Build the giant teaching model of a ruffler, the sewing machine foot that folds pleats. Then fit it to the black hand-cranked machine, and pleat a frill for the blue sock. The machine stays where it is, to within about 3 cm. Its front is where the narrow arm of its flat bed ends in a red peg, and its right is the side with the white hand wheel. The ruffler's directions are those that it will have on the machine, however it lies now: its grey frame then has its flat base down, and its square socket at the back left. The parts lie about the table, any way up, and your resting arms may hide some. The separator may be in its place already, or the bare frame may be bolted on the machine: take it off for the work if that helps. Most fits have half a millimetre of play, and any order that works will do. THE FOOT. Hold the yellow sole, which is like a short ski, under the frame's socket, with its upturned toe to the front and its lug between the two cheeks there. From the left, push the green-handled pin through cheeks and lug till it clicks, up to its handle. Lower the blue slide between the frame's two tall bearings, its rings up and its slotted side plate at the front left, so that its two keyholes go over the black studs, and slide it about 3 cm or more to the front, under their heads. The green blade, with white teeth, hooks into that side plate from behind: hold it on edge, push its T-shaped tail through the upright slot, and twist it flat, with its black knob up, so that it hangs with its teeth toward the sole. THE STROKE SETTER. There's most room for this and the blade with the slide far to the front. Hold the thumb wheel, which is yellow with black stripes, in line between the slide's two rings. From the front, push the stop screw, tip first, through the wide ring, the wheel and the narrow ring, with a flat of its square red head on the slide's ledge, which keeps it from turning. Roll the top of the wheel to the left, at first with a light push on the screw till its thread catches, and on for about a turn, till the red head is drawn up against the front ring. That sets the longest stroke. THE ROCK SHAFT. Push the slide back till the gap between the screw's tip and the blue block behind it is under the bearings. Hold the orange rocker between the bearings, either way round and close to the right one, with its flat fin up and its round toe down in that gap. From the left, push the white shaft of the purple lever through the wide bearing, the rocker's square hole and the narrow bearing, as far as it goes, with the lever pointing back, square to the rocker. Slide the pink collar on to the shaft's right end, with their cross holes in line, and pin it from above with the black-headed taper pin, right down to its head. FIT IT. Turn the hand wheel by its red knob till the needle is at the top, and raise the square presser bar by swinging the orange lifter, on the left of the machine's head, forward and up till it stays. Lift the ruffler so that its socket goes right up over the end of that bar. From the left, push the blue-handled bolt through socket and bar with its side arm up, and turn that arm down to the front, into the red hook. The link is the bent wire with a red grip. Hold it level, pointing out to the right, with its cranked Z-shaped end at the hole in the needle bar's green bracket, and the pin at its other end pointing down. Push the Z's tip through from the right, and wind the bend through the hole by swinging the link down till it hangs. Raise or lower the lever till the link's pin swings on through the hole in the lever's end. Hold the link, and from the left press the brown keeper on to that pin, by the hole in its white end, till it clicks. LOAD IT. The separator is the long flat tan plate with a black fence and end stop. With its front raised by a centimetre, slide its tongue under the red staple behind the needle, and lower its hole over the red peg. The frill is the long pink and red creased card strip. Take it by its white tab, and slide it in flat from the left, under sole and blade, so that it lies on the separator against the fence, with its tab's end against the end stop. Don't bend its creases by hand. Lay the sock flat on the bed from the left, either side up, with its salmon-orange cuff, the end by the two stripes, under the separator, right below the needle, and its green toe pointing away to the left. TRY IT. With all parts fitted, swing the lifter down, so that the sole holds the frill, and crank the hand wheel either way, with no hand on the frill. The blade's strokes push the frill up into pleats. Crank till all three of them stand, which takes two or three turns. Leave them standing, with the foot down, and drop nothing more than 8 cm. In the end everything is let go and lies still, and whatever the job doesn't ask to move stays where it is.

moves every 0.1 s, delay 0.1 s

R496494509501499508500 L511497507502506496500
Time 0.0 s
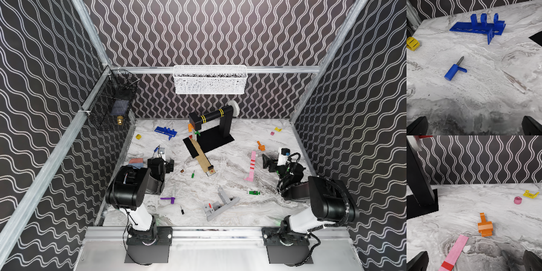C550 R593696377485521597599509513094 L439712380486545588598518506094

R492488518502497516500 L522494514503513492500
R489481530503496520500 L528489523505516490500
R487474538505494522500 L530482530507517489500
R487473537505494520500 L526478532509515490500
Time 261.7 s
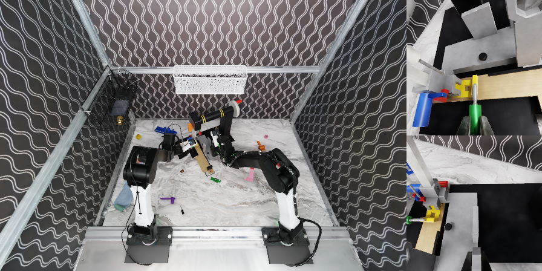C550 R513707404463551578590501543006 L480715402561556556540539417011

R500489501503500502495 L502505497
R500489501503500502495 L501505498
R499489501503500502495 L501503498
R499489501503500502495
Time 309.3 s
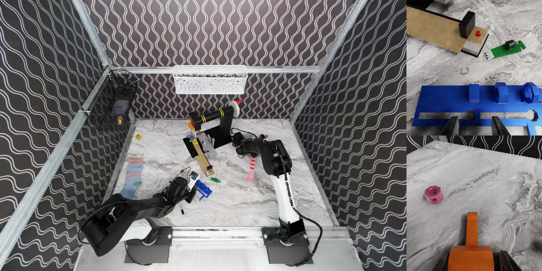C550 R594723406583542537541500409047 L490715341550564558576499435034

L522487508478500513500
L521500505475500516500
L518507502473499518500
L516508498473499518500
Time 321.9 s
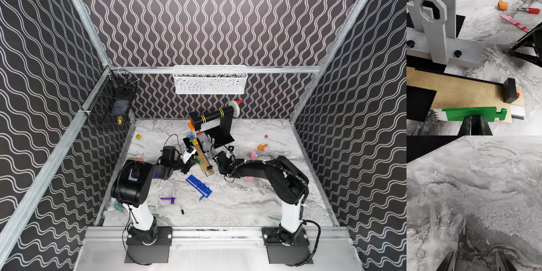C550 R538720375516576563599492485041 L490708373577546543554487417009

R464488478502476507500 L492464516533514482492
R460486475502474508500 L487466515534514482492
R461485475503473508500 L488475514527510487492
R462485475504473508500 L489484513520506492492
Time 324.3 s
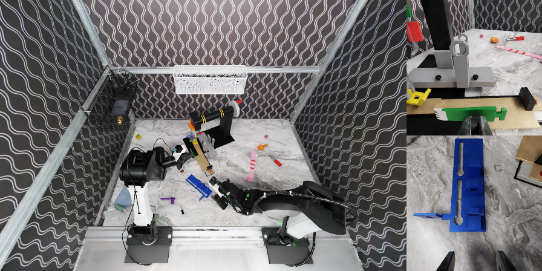C550 R514716330449575542566502575041 L483704381589515543543503410009

R489488505504499507500
R489488505504499507500
R488487506504500507500
R489488506503500506500
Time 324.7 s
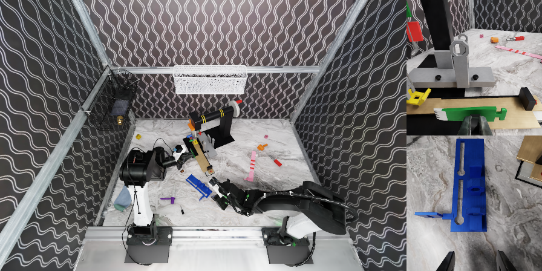C550 R513716330448574542565502576041 L483704381589515543543503410009

R492490504502500505500
R494493503502500504500
R496495503
R498497502
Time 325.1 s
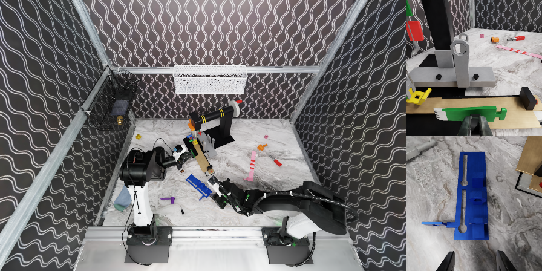C550 R512714330445571544565503576041 L483704381589516543543503410009

hold
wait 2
R496501504500500501500
R492502508501500503500
R491509509
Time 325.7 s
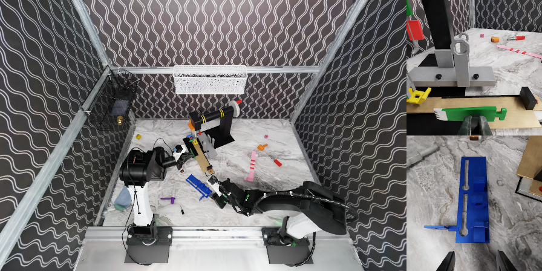C550 R510713331443569544565504576041 L483704381589516543543503410009

R492516510499500501500
R495520509498501499500
R497514507
R495510506
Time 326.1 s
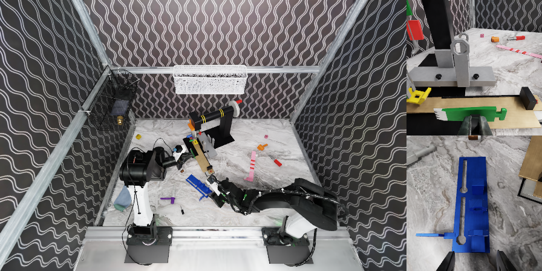C550 R509716333443569544565505576041 L483704381589516543543503410009

R494509506
R495511506500501499500
R496511506
R497510506499501498500
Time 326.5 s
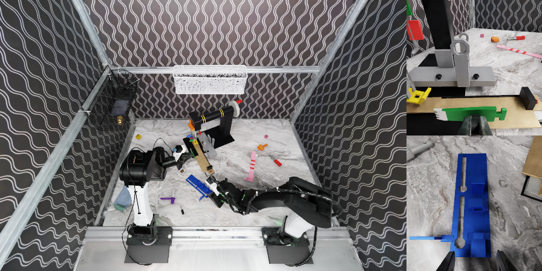C550 R508719333443569544565505576041 L483704381589516543543503410009

R497511505
R498511505499501498500
R499509504
R499507504
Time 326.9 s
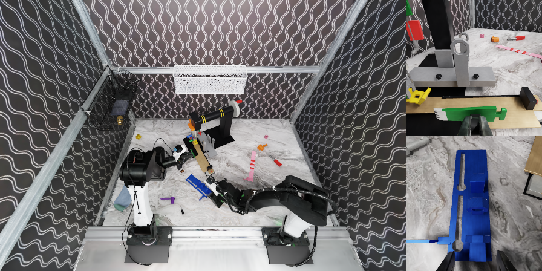C550 R508720334444570544565505576041 L483704381589516543543503410009

R499505504
R498505504
R499505504
R499505503
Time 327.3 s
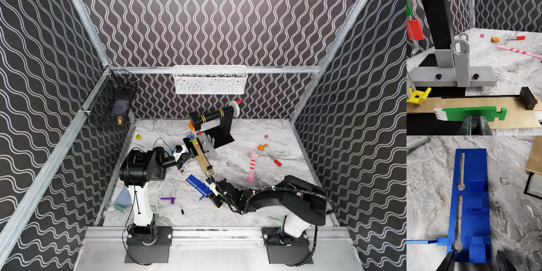C550 R508721334444570544565505576041 L483704381589516543543503410009

R500503501
hold
hold
hold
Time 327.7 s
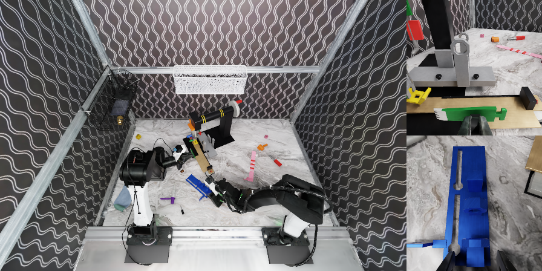C550 R508722335445571544565504575041 L483704381589516543543503410009

R500500500500500500460
R500500500500500500460
R500500500500500500482
R500500500500500499486
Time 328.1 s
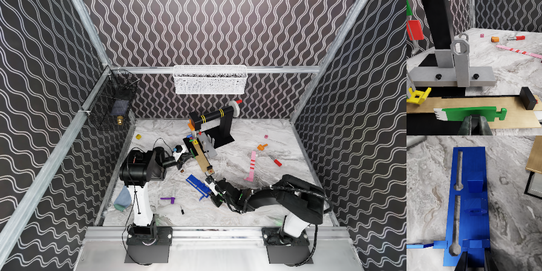C550 R507722335445571544565504575016 L483704381589516543543503410009

R500500500500500499486
R500500500500500500486
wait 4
R505500497498500497490
R509499495497500494490
R509489495497500494490
R509479495497500495490
R508471499498501496490
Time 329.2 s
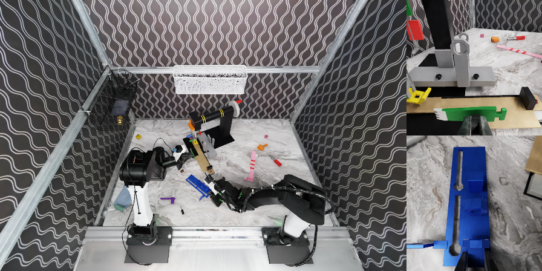C550 R508721334447573543565504576016 L483704381589516543543503410009

R504463505500502498490
R501459513502504500490
R502458520503506500490
R505460524504507499490
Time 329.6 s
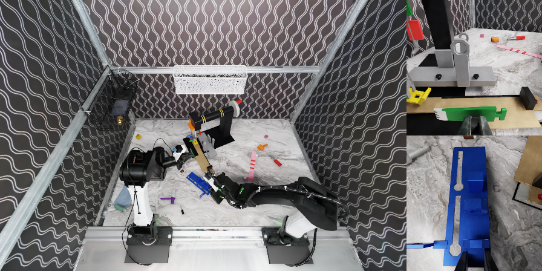C550 R508712336449575542567503575016 L483704381589516543543503410009

R507461526504508499490
R509460526504508498490
R511458525505508498490
R513456526506509499490
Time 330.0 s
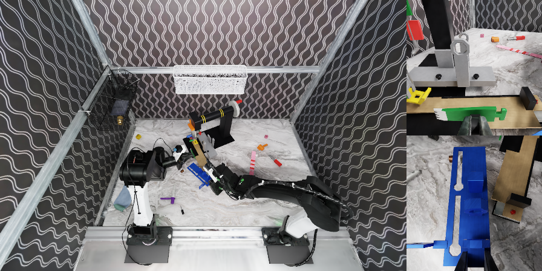C550 R508704343453575546571501570016 L483704381589516543543503410009

R515456526506509499490
R518458528506511500490
R519459532507512500490
R520463534508513500490
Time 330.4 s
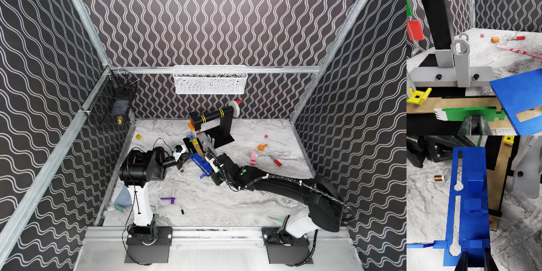C550 R511693352459574553577497564016 L483704381589516543543503410009

R520465536509513500490
R521473538509513500490
R521481536507513499490
R517489527506510498490
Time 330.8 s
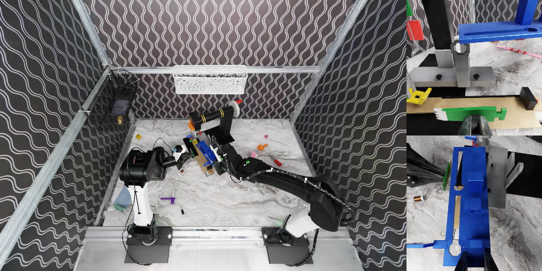C550 R516685361465571561583494555016 L483704381589516543543503410009

R513494524505508498490
R510496521504507499490
R509494521504506500490
R506491518505505501490
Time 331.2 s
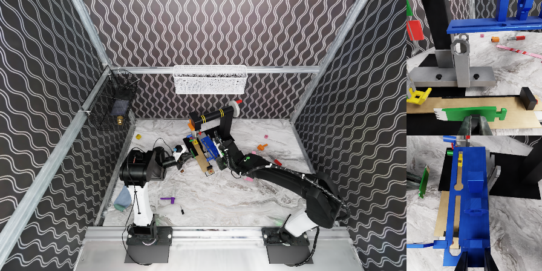C550 R521686369472571565588491547016 L483704381589516543543503410009

R503491516505504502490
R499491515506503502490
R498492516506503502490
R498492516506503503490
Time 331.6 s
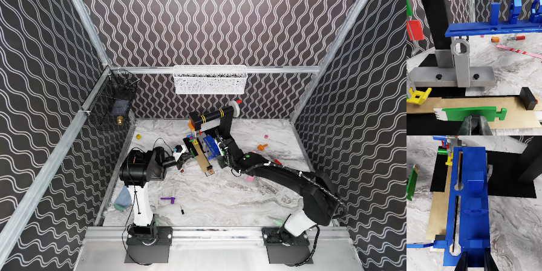C550 R522688371475571566589490545016 L483704381589516543543503410009

R498492515505503503490
R499494513504503502490
R499494511504502501490
R499494509504502501490
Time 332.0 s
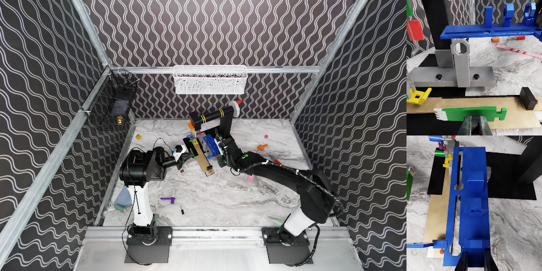C550 R522689373475570567589490544016 L483704381589516543543503410009

R500493508503502501490
R500493507503502501490
R500493507503502501490
R501493506503502501490
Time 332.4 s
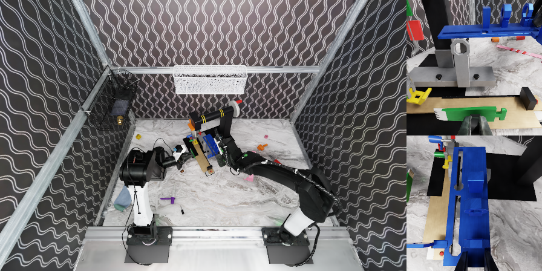C550 R522689374475570567589490544016 L483704381589516543543503410009

R501493506503502501490
R500493505503502501490
R499494504503501501490
R499495503
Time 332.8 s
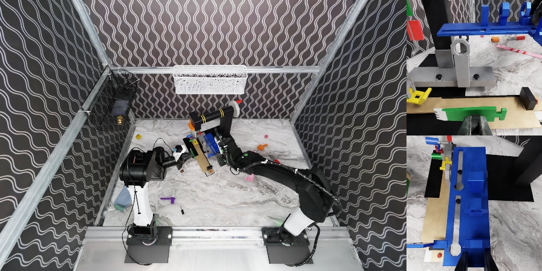C550 R522688375476569568590489543016 L483704381589516543543503410009

R499497501
hold
hold
hold
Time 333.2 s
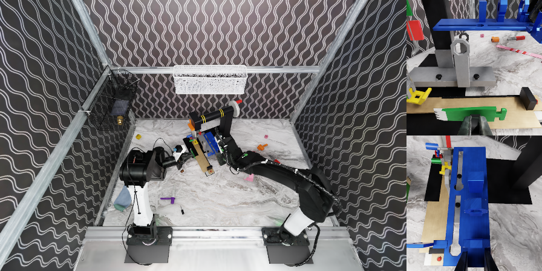C550 R522687376476568569590489542016 L483704381589516543543503410009

hold
R499501500
R498501500500500501490
R498505501
R498508501
R498512499
R498516496
R498517495497499499490
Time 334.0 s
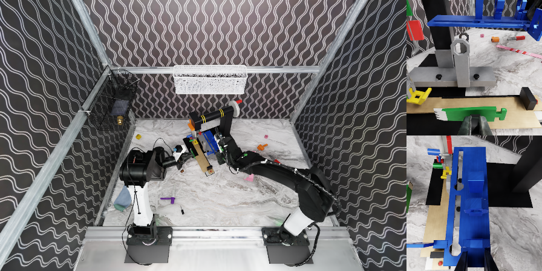C550 R521686377475566571590490542016 L483704381589516543543503410009

R499518494496500499490
R497518494495499503490
R495517494495498506490
R495518494494498509490
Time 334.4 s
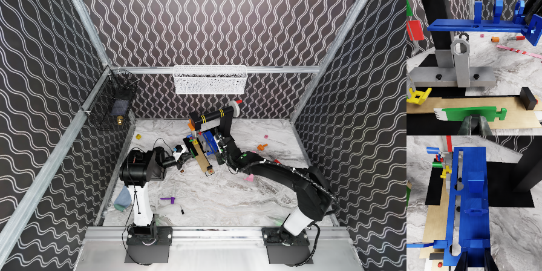C550 R520688377474566570590490542016 L483704381589516543543503410009

R496520494493498510490
R501519495493499508490
R503518496494500505490
R504517495494500503490
